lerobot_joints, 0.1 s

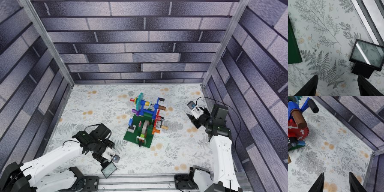R joints -18 57 47 -31 -33 -51, 305 -311 233, 78 31 -54, 56 -74 37, 43. L joints -39 64 38 -52 13 82, 133 153 84, 2 -30 -95, -84 51 -18, 69. Camera -115 -36 903, 63 -1 -78, -2 -100 0
{"right_j1.pos": -18.2, "right_j2.pos": 56.8, "right_j3.pos": 47.1, "right_j4.pos": -30.7, "right_j5.pos": -33.1, "right_j6.pos": -51.4, "right_grip.pos": 46, "left_j1.pos": -38.5, "left_j2.pos": 63.8, "left_j3.pos": 38.4, "left_j4.pos": -52.3, "left_j5.pos": 12.9, "left_j6.pos": 82.1, "left_grip.pos": 73}

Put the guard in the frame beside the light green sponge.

{"right_j1.pos": -17.7, "right_j2.pos": 57.0, "right_j3.pos": 50.1, "right_j4.pos": -33.8, "right_j5.pos": -30.2, "right_j6.pos": -50.5, "right_grip.pos": 46, "left_j1.pos": -40.1, "left_j2.pos": 65.4, "left_j3.pos": 37.4, "left_j4.pos": -60.2, "left_j5.pos": 9.5, "left_j6.pos": 93.8, "left_grip.pos": 74}
